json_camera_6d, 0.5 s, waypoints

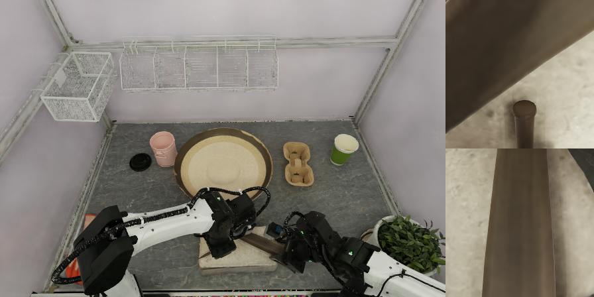R 159 300 773, -59 27 76, 41 -71 57, 55. L -13 296 780, 1 64 77, 43 69 -58, 27. Camera 877, -2 -63 -78
{"right": {"position": [0.159, 0.300, 0.773], "rotation": [-0.696, -0.650, -0.306, 0.414, -0.711, 0.568], "gripper": 0.055}, "left": {"position": [-0.013, 0.296, 0.780], "rotation": [0.900, -0.339, 0.273, 0.435, 0.692, -0.576], "gripper": 0.027}}

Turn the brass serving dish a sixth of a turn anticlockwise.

{"right": {"position": [0.159, 0.270, 0.741], "rotation": [-0.618, -0.740, -0.266, 0.519, -0.638, 0.569], "gripper": 0.053}, "left": {"position": [-0.018, 0.261, 0.744], "rotation": [0.881, -0.395, 0.262, 0.470, 0.657, -0.589], "gripper": 0.029}}
